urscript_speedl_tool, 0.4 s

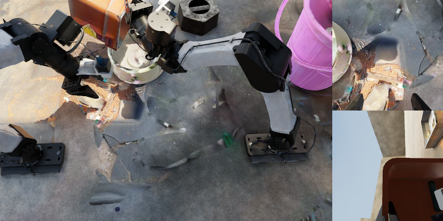R -108 505 585, -46 -17 87, -20 98 9, 5. L -203 630 355, 49 87 -8, -12 -2 -99, 62. Camera 781, 1 92 40, 100 -1 0

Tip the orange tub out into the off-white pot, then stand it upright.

speedl(in_tool([0.038, -0.007, -0.042, 0.27, 0.02, 0.23]), a=5) # right
rq_move(255) # right
speedl(in_tool([0.000, 0.000, 0.000, 0.00, 0.00, 0.00]), a=5) # left
rq_move(88) # left
